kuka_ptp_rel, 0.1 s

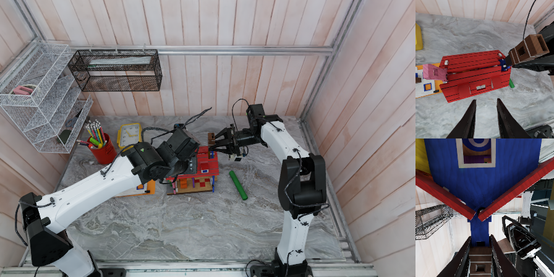R joints 9 113 95 -58 -75 107, 374 -87 239, -7 97 -25, -100 -6 5, 29. L joints -52 96 95 -55 -18 -44, 294 -4 252, 58 -24 -78, -13 -97 20, 35. Camera -124 -62 877, 64 -1 -77, -1 -100 0

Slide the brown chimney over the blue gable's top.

R: PTP_REL {A1 0.01, A2 -0.44, A3 -0.92, A4 1.43, A5 0.13, A6 0.97}
R: GRIP(17.2)
L: GRIP(34.2)
